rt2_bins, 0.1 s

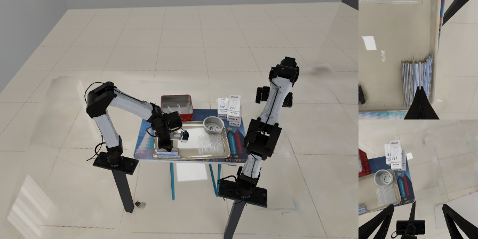R 275 -356 311, 49 -2 -87, 1 -100 2, 95. L 121 69 41, 6 -21 -98, -95 -31 1, 1. Camera -599 -182 953, 71 19 -68, 26 -96 0

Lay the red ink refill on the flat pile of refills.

0 128 128 128 128 128 128 0 128 128 126 130 129 128 255
